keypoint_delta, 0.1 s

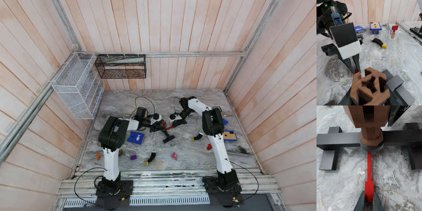R 112 866 506, -60 71 -37, -47 6 88, 12. L 31 803 469, 97 26 -3, -3 -1 -100, 40. Camera 880, 0 78 63, 100 0 0

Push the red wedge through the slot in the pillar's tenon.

R497491500494505515504502495 L500500500500500514499500486
